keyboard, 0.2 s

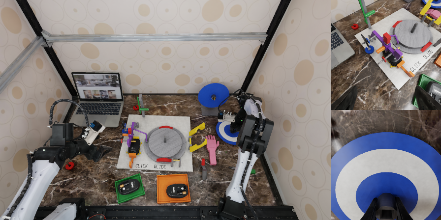R 393 850 572, -8 100 2, 36 2 93, 27. L -277 689 390, 51 67 54, 73 0 -68, 90. Camera 879, 0 76 65, 100 0 0

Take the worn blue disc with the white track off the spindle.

R> a1 f2 x27
